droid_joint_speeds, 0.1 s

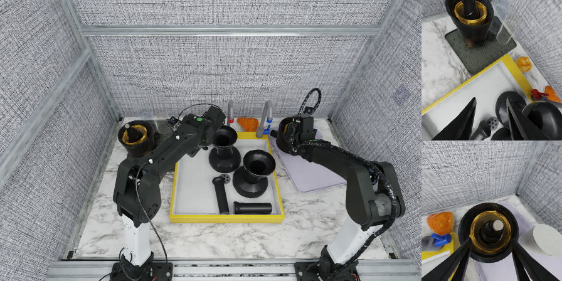R joints 9 101 67 1 26 15, 503 -298 166, 81 -32 -50, -36 -93 2, 64. L joints -32 110 102 -65 -35 -84, 409 161 196, 51 36 -78, 77 -59 23, 49. Camera -132 76 862, 64 0 -77, 0 -100 0

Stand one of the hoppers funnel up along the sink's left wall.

[0.00, 0.00, 0.00, 0.00, 0.00, 0.00, 0.31, -0.11, -0.02, 0.18, -0.02, 0.44, -0.07, 0.46]
